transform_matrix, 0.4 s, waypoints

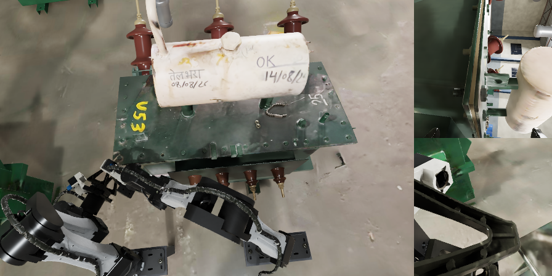R 278 285 8, 36 82 -45, 89 -45 -11, 14. L 291 297 15, 89 -43 -12, 12 -2 99, 70. Camera 58 -22 803, 38 -2 -92, -10 -100 -1
right matrix: 0.290 0.885 0.364 0.278 0.359 -0.453 0.816 0.285 0.887 -0.106 -0.449 0.008; gripper: 0.014
left matrix: 0.433 0.117 0.894 0.291 0.901 -0.025 -0.433 0.297 -0.029 0.993 -0.116 0.015; gripper: 0.070

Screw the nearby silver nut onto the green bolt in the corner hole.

right matrix: 0.294 0.885 0.360 0.280 0.378 -0.454 0.807 0.287 0.878 -0.101 -0.468 0.000; gripper: 0.009
left matrix: 0.433 0.119 0.894 0.291 0.901 -0.023 -0.433 0.297 -0.030 0.993 -0.117 0.015; gripper: 0.071
